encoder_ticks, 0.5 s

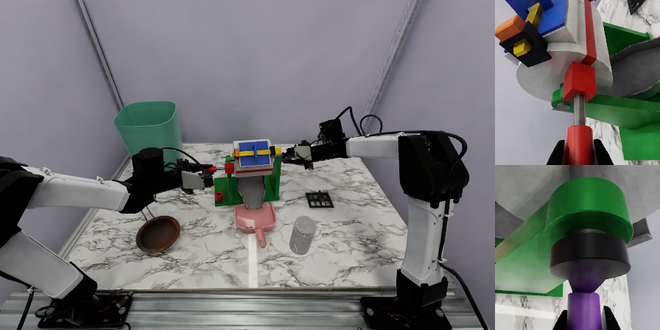R joints 16 117 83 -11 -48 -81, 462 -146 139, 28 84 -46, 77 9 63, 23. L joints -30 87 37 37 23 71, 342 124 185, 59 -79 -20, -42 -8 -90, 20. Camera -176 7 636, 77 -1 -64, 0 -100 1
2227,3375,2993,1926,1505,1128,23,1704,3035,2470,2469,2312,2858,20

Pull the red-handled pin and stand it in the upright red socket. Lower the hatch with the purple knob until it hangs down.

2224,3384,2984,1867,1520,1123,18,1788,2967,2426,2421,2397,2887,0
